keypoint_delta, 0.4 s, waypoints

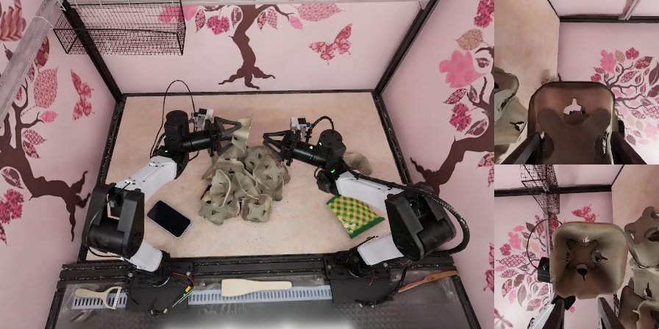R 64 675 464, -92 2 40, 1 100 -3, 29. L -33 685 494, 92 17 36, 15 -99 8, 63. Camera 917, 0 87 49, 100 0 0

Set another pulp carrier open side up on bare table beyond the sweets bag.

R500501499500502502500494502 L499501493489461500515455512
